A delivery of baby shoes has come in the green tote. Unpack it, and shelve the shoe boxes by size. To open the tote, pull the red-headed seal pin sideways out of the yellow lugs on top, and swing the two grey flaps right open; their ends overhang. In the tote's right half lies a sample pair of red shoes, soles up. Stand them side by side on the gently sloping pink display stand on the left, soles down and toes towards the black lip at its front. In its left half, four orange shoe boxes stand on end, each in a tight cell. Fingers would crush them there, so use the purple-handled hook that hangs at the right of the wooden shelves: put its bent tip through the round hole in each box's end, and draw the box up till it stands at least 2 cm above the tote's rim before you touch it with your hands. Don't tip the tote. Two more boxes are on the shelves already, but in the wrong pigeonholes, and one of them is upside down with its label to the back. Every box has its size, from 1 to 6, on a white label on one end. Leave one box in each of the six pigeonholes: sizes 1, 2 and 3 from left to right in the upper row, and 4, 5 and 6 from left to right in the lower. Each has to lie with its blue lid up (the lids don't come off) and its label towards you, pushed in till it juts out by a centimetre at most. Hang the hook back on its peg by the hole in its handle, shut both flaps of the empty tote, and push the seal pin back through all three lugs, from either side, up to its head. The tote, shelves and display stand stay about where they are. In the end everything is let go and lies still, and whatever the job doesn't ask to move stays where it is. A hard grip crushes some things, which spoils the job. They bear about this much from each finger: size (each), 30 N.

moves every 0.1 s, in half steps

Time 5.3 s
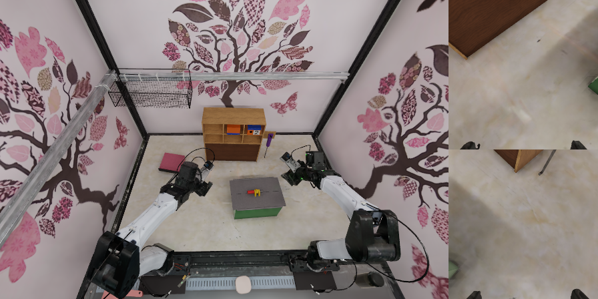C550 R582692371470577556572480567063 L485688358540570559573514434067

R454428364460428502492 L627472421468582517492
R455414355463430508492 L625470421470582515492
R457410357468438513493 L623464422472582513492
R459410361470446517500 L621460422473582510492
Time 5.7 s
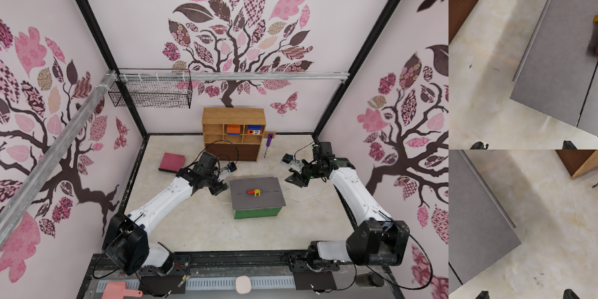C550 R577679357456583535548489587053 L507681351552579531540509409055

R468430392478462516500 L615466433477572506492
R477446421484474513500 L606472442480562503492
R486468448489486510500 L583502462486540502492
R490478463491492508500 L570526481492522499492
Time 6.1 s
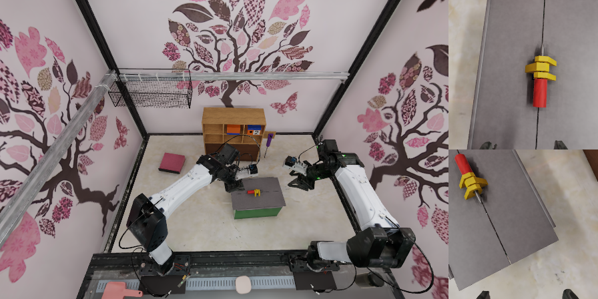C550 R575672348450583524537496593053 L524679346556582510514503401043

R492484473495494507500 L544540485492512501500
R493484481497496507500 L533538489494508499500
R492482485497496509500 L521522493496504499500
R492482485497498509500 L513512494
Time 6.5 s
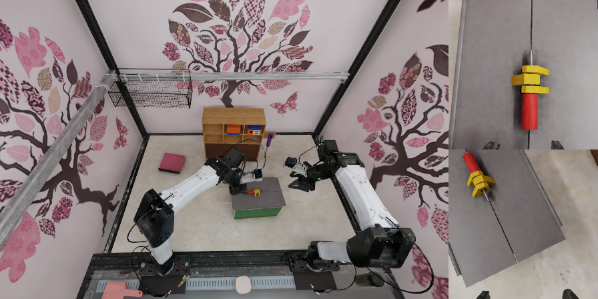C550 R575672346449583522536498593053 L528684344555583507510501401040

R494484487499498506500 L510504496
R494490491 L508504497
R497494494 L507504495
L507504495
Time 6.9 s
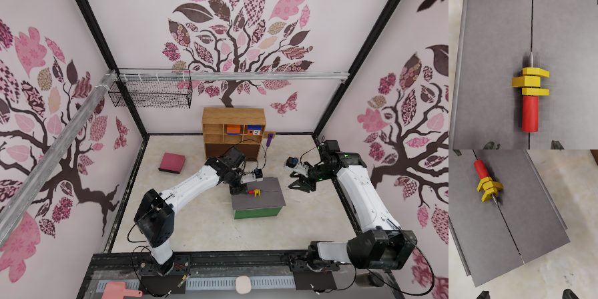C550 R574670345446582521535499594053 L529684344555583507510501401040

L507504495
L505504495
L504502497
hold
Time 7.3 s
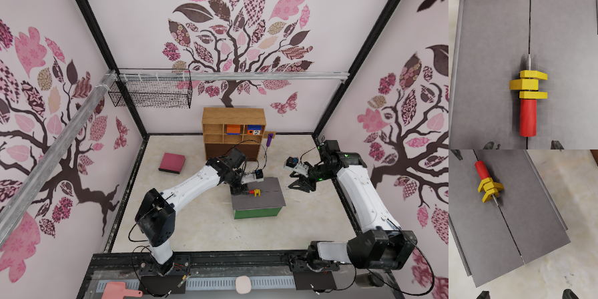C550 R574670345446582521535499594053 L529684344556583506510500400040

hold
hold
hold
L509508503502500498500
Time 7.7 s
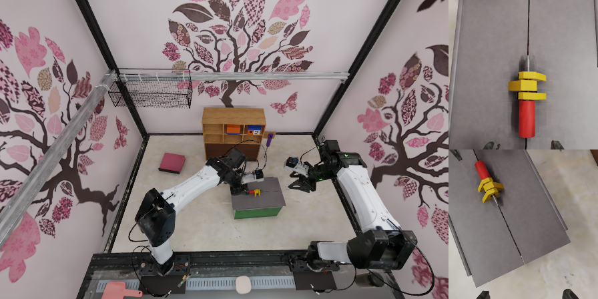C550 R574670345446582521535499594053 L530684344556582505509500400040

L517516505
L523526504502502498495
L527530504502502498495
L520528501502502500500
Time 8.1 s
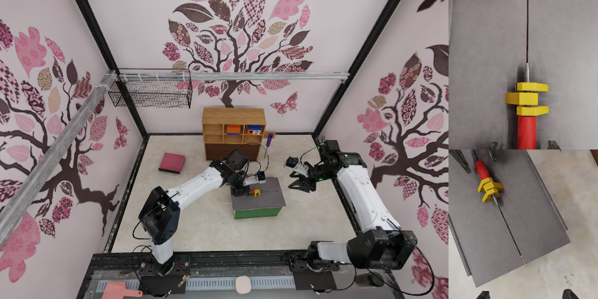C550 R574670345446582521535499594053 L532688344557582505508500400035

L516522499
L509510503
L503504506
L501500506502498502495
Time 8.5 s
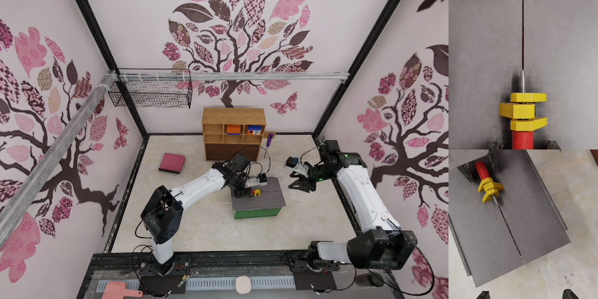C550 R574670345446582521535499594053 L534691343557582504507500400034

L499500504500498502495
L499500504500498502492
L499498504500498502492
L499496504502498502492
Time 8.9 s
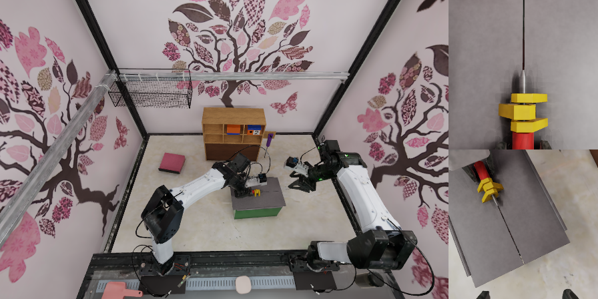C550 R574670345446582521535499594053 L534691343557582504508499400023

L499496504502500502492
L499496504502500502492
L499496504502500502492
L499496504502500500493
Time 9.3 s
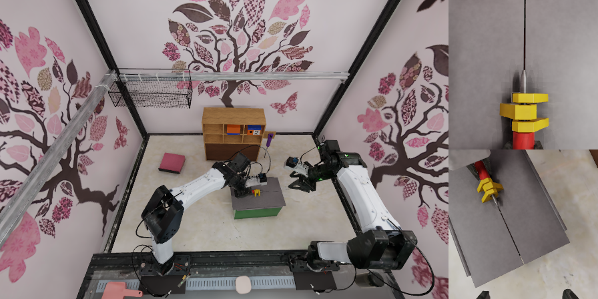C550 R574670345446582521535499594053 L534691344557582504508500400013

L498498502502500500494
L498498502500500500495
L500498500500500500495
L484500501500502500506
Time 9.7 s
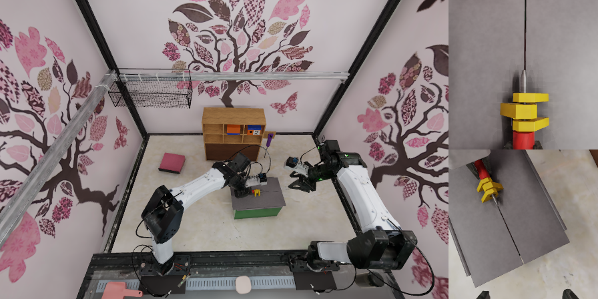C550 R574670345446582521535499594053 L534691344556582504508500400013

L471500499
L454500493
L440500491
L427500489500502500500
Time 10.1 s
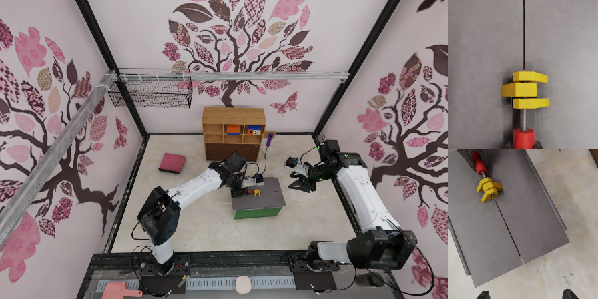C550 R574670345446582521535499594053 L530691343557582504507500400013

L425500486500504500500
L404494483
L383488480500506500500
L370494472500506502500
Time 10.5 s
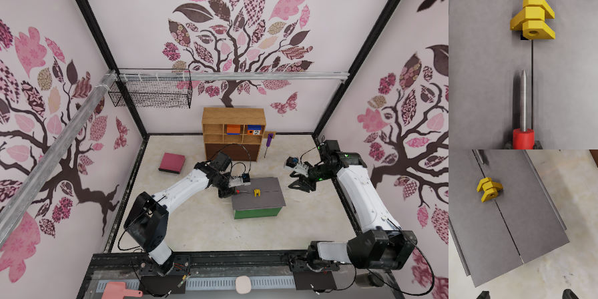C550 R574670345446582521535499594052 L517691344555583505508501400013

L369502464502508502500
L379534453503510504500
L388560447503510508500
L402582445501510508500
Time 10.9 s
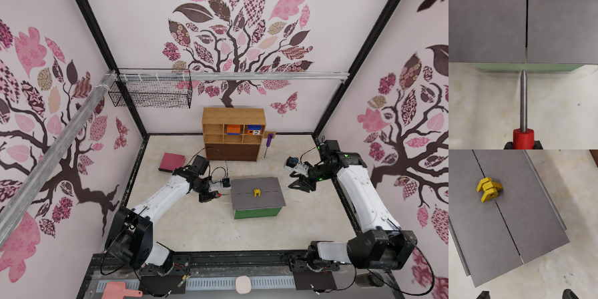C550 R574670345446582521535499594052 L494696339552585507509503400013

L404598444500508512500
L430598465505504507500
L455592483511504502500
L483578495510504498500
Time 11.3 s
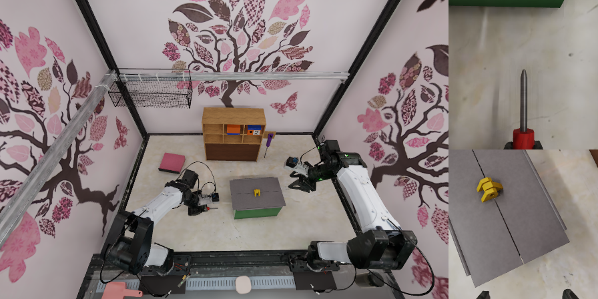C550 R574670345446582521535499594052 L483712332547588503508499400013

L496570503508502497500
L500556500504500497500
L497544494500500498500
L499524494
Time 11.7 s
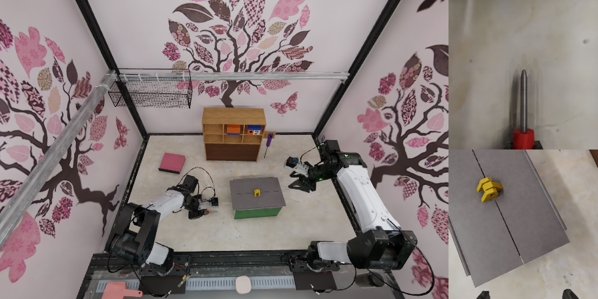C550 R574670345446582521535499594052 L482720332547588504507500400013

L499514494
L498508490500500498521
L496510486498500498521
L495510485496500499513
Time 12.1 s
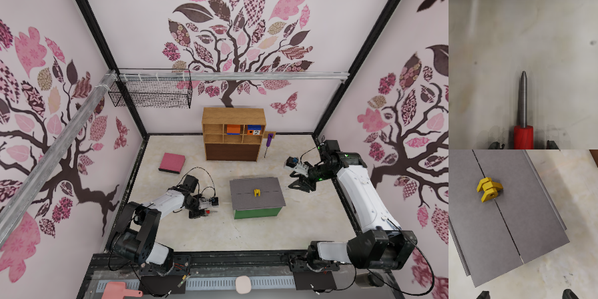C550 R574670345446582521535499594052 L483721333547588505507501400033

L495508485
L496506488
L499502492
L500480490493498497500
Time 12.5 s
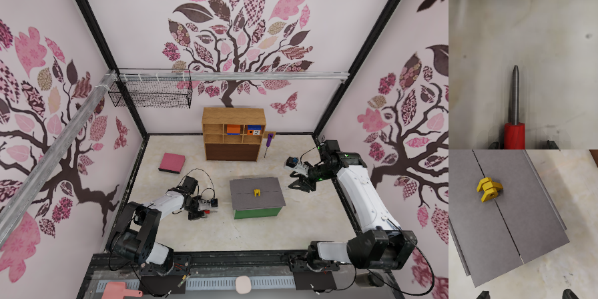C550 R574670345446582521535499594052 L482722331547588504508500400033

L501460484491496495500
L510436488482488487500
L524416500476480477500
L540414510462466464500
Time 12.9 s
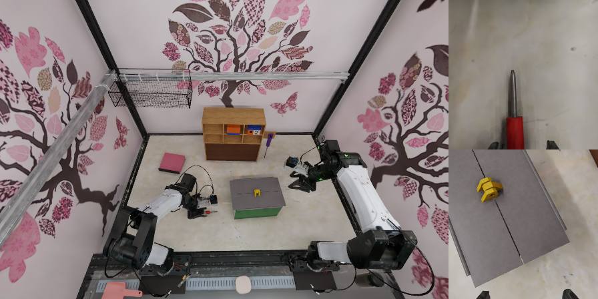C550 R574670345446582521535499594052 L483715331551586501513493401033

L548420511450456455500
L554430510439448449500
L556434511435446446500
L557434515432446442500
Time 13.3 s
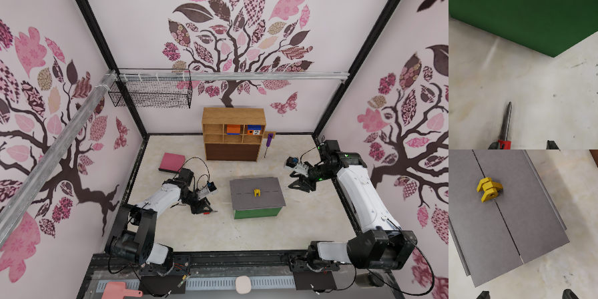C550 R574670345446582521535499594052 L489707333569572496532464412033

L558428523434444442500
L557426527434446442500
L556430523436450443500
L550436520441454449500
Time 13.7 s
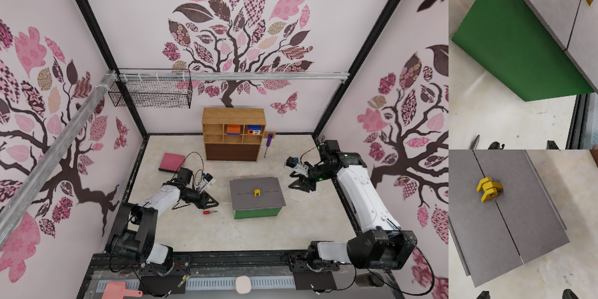C550 R574670345446582521535499594052 L496700335585552499541431440033

L546434521450458453500
L548438523465466461500
L554446522479474469500
L555460514489486480500
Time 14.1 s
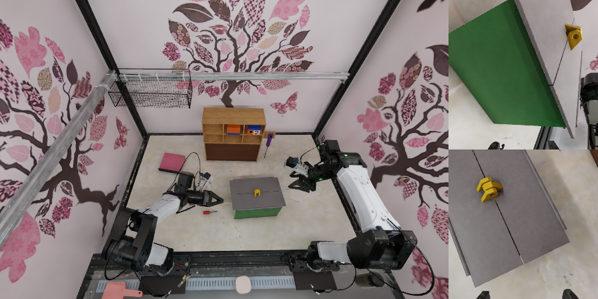C550 R574670345446582521535499594052 L502697336592539505538415463033

L552470508498496488500
L534476513505498493500
L521484515506496497500
L509490517506496497500
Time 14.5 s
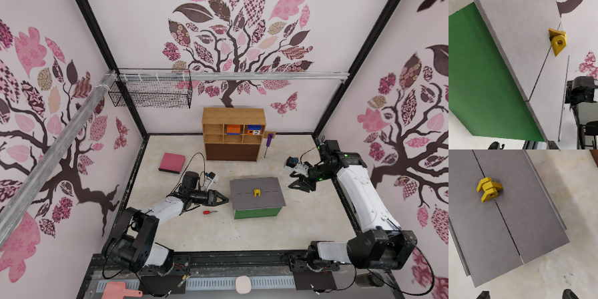C550 R574670345446582521535499594052 L507694335593535503534413464033

L506492515506496499500
L506494513506496499500
L506494511
L504496510
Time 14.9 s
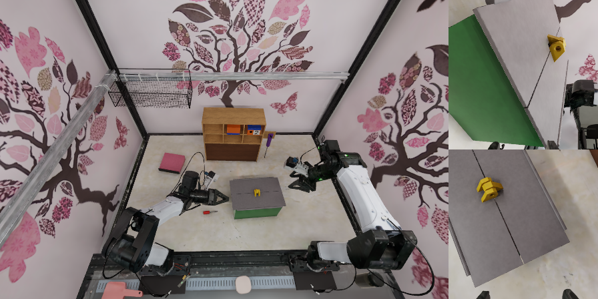C550 R574670345446582521535499594052 L507693336594535505534413464033

L503498508
L503500504
hold
hold
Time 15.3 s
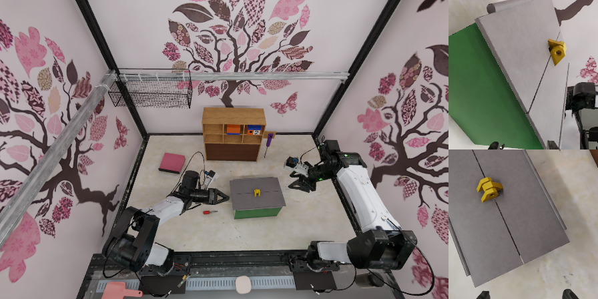C550 R574670345446582521535499594052 L508693337594535507535414463033

hold
hold
L513498504500498500500
L528496508500494500500
L535498506502496502500
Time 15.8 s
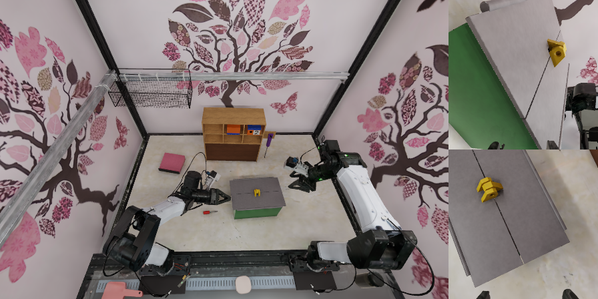C550 R574670345446582521535499594052 L510693337593535507535414463033

L537498506504498501500
L521490505519504503495
L511480504531510503495
L507458503553516504492
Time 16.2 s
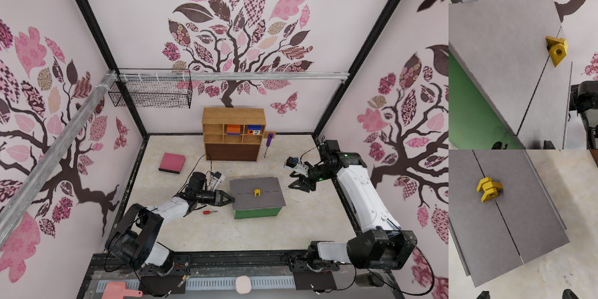C550 R574670345446582521535499594052 L514694336593537506536416459029

L508444497570522505492
L510432484582528505492
L510430476590530506494
L510436464592532507493
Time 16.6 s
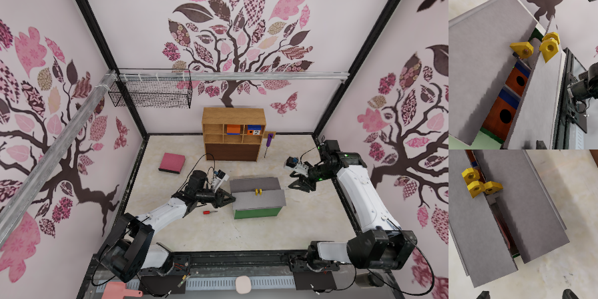C550 R574670345446582521535499594052 L515687334593537508531439427017

L507444456594534507500
L505454453594532507500
L502464451594532507500
L502482447594530507500
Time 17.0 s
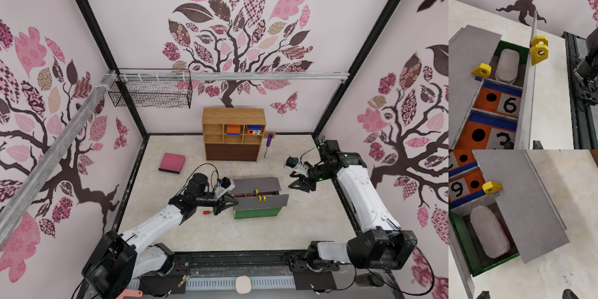C550 R574670345446582521535499594052 L517678327593535509517480403014

L499498445592528507500
L498512448593528509507
L499514454594526507507
L502518461596526505509
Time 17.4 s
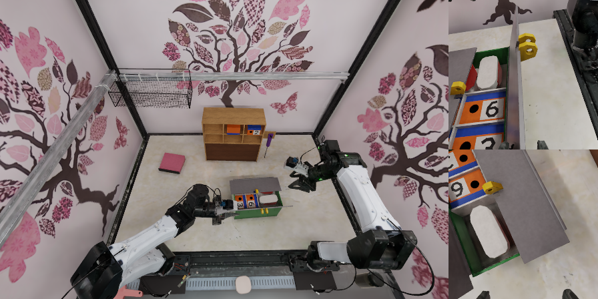C550 R574670345446582521535499594052 L518680318593535508502516401020

L503524465598528503505
L502530475598528503508
L503532483599528500505
L501532496595526499505
